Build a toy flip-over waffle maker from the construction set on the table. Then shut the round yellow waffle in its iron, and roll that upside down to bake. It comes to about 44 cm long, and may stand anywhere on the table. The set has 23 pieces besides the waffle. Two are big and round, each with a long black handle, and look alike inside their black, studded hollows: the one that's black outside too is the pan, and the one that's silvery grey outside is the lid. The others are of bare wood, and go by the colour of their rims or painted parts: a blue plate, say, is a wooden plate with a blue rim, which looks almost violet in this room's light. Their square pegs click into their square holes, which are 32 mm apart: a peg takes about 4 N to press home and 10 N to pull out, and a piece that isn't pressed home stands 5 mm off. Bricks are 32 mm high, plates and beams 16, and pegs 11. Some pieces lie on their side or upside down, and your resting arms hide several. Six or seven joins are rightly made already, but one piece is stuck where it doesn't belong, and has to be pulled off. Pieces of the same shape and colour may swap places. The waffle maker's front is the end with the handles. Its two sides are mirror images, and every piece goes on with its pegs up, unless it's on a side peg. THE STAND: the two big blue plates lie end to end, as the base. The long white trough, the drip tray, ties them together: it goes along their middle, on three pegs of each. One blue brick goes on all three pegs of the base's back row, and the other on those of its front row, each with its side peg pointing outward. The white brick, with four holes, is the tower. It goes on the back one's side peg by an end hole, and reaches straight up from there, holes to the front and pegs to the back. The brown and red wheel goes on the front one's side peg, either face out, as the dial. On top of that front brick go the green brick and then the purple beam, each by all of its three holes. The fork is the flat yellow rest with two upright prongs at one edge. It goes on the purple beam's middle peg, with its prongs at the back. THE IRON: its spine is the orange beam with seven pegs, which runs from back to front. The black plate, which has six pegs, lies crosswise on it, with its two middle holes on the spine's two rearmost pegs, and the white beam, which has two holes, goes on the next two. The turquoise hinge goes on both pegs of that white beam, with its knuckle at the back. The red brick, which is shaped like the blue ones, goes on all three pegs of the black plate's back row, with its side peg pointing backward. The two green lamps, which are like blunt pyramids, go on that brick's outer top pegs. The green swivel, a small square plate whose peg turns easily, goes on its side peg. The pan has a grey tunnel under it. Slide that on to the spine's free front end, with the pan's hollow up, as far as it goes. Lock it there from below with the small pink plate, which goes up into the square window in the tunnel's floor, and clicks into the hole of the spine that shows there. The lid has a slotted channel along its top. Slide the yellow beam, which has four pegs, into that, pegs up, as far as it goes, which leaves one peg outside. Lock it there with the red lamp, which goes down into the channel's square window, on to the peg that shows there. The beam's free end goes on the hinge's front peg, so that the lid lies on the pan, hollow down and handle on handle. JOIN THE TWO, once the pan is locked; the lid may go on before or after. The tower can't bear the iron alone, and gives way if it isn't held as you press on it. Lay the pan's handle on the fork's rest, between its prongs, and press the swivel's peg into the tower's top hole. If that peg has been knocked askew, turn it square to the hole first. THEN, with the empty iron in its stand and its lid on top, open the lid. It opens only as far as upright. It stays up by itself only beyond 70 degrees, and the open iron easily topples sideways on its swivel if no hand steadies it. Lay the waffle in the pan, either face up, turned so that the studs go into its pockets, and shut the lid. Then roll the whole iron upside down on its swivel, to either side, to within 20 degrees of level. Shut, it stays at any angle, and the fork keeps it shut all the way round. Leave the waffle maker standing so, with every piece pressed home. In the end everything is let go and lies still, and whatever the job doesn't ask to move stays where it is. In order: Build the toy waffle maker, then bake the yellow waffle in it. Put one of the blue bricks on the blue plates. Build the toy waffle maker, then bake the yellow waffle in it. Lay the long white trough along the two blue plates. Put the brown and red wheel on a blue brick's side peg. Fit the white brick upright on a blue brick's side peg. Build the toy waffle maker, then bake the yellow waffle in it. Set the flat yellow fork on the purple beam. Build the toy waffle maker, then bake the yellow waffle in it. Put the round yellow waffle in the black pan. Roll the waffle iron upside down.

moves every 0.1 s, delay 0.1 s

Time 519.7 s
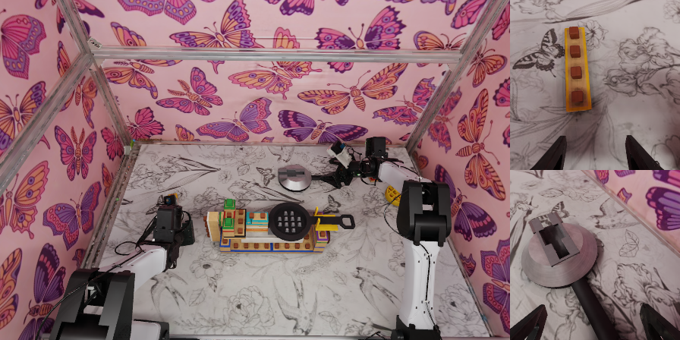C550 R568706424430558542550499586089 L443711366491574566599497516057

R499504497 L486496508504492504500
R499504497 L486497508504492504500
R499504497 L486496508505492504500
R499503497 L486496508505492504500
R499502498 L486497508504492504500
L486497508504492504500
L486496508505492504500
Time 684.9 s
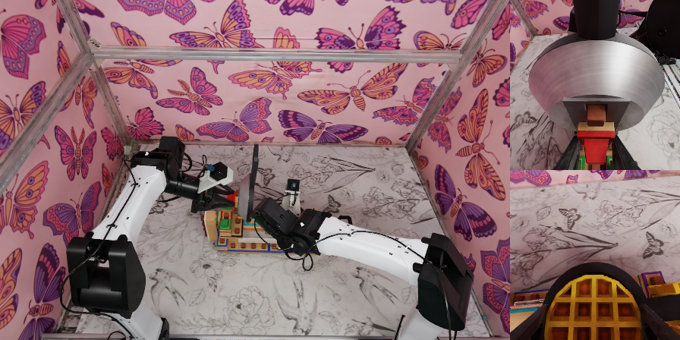C550 R527680362508568573599500489084 L490660359588548503499509400031

R500504500501491500490
R497502500501494500490
R497501500501496501490
R499502499
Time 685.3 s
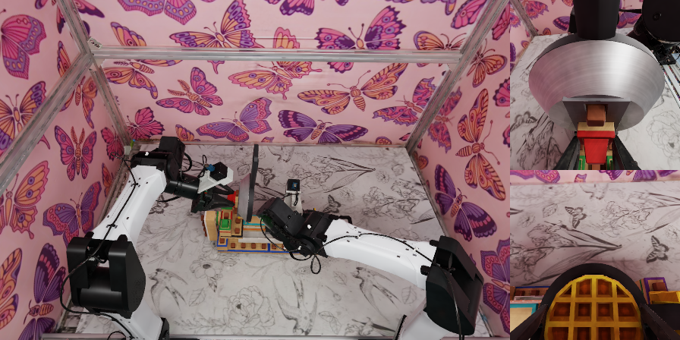C550 R527681362503568574600500496084 L490660359588548503499509400031

R500502499
R501502499
R501502499
R502502499
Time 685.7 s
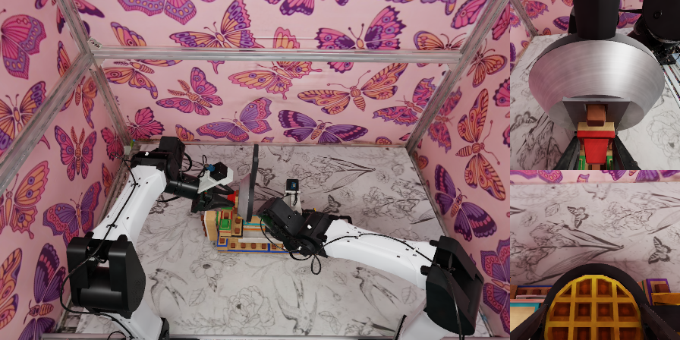C550 R527681362502568574600500498084 L490660359588548503499509400031

R502502499
R502502499
R502502499
R502502499
R502502499
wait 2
